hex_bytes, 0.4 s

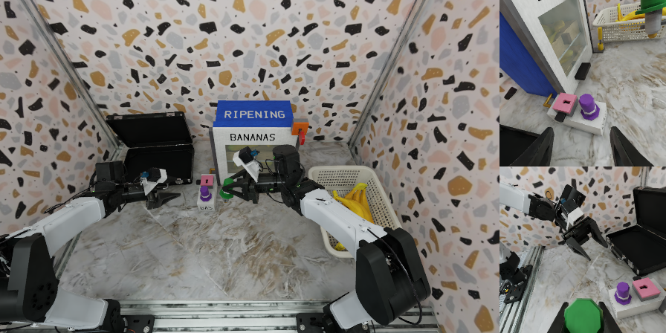R -54 539 378, -97 22 8, 13 23 96, 29. L -237 616 422, 85 34 40, 35 21 -91, 56. Camera 795, 1 77 64, 100 -1 0

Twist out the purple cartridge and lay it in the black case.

6B18A971A86D6B265CFFF6BA66C9435647797C56A2
